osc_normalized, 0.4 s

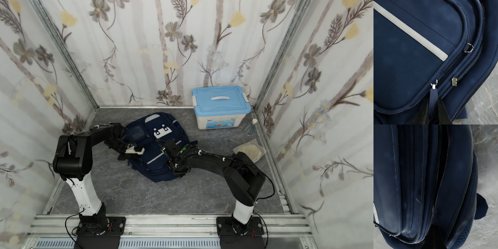R 239 -5 66, 19 25 -95, -60 -74 -31, 0. L 312 199 45, -13 -60 -79, -98 20 1, 13. Camera -134 -64 880, 63 -1 -77, 0 -100 1

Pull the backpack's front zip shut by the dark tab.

[0.000, 0.000, -0.003, 0.000, 0.000, 0.000, 1.00, 0.000, -0.008, 0.029, 0.187, -0.036, 0.008, 0.84]
